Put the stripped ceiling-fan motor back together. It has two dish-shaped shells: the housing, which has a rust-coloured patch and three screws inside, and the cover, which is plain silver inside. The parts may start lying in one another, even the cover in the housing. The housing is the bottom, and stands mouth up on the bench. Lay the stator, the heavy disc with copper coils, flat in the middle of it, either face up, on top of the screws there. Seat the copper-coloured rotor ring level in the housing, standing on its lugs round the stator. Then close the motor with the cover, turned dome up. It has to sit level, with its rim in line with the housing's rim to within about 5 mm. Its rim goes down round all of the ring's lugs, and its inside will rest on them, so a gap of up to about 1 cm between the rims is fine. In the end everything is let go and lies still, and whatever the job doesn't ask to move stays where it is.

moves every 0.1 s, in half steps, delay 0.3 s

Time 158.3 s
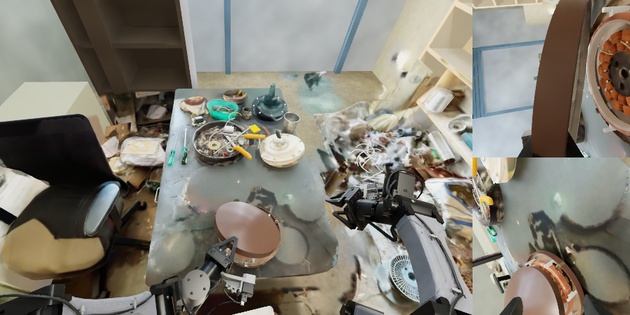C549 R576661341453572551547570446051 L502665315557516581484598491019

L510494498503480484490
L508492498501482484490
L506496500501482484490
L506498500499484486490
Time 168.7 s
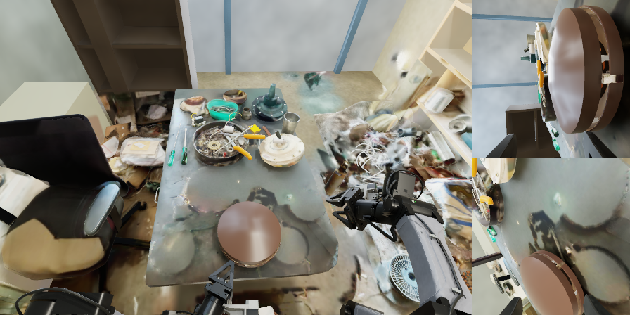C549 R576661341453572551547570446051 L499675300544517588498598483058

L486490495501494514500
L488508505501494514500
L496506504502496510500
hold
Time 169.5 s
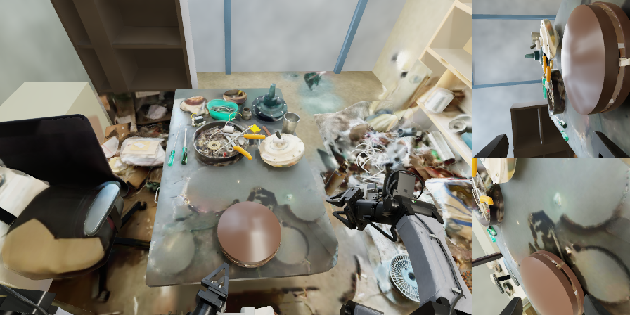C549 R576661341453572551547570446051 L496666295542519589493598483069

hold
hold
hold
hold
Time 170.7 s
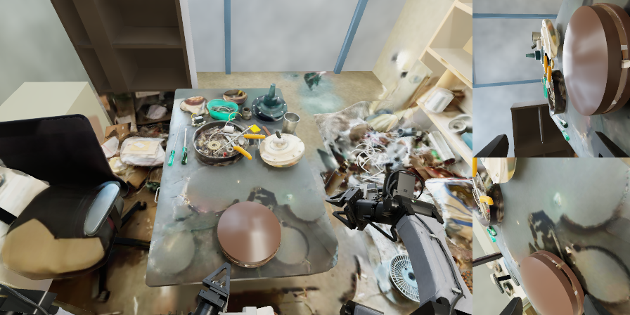C549 R576661341453572551547570446051 L497666295542519589493598483069

hold
hold
hold
hold
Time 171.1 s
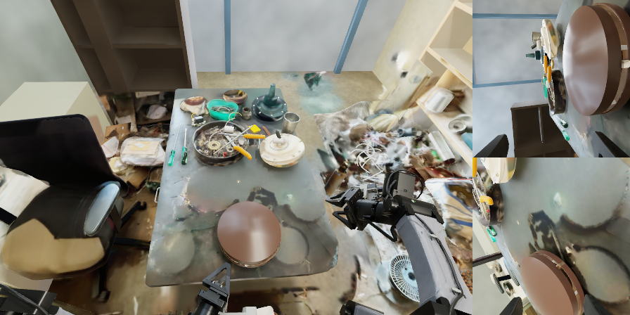C549 R576661341453572551547570446051 L497666295542519589493598483069

done
